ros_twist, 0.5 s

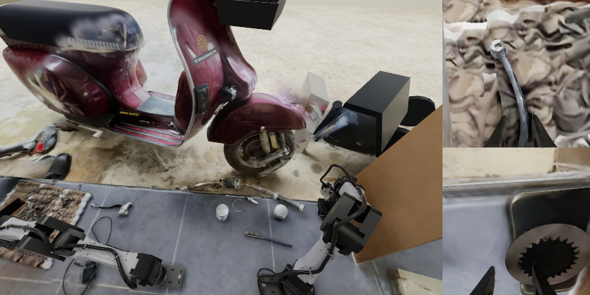R 289 -464 299, 2 -4 -100, -6 -100 3, 37. L 91 873 292, 15 52 -84, 96 -27 1, 25. Camera -101 -3 1146, 68 5 -74, 8 -100 1

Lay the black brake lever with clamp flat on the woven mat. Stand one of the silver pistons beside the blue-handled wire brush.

right_twist: {linear: {x: 0.002, y: 0.123, z: 0.184}, angular: {x: -0.19, y: -0.42, z: 0.23}}
right_gripper: {position: 0.047}
left_twist: {linear: {x: 0.098, y: -0.179, z: 0.116}, angular: {x: 0.07, y: -0.11, z: 0.33}}
left_gripper: {position: 0.030}
